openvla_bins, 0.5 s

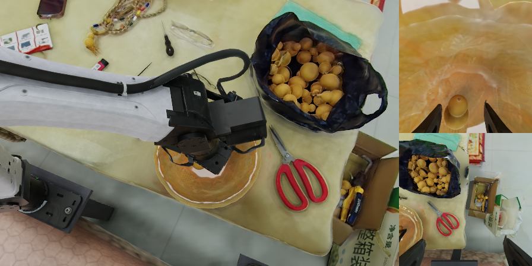R 318 -14 289, 18 -9 98, 93 35 -14, 92. L 17 42 557, 14 24 96, 84 49 -24, 48. Camera 576, 0 -37 -93

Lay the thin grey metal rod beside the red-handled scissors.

128 128 128 128 128 128 255 126 120 109 129 128 127 135
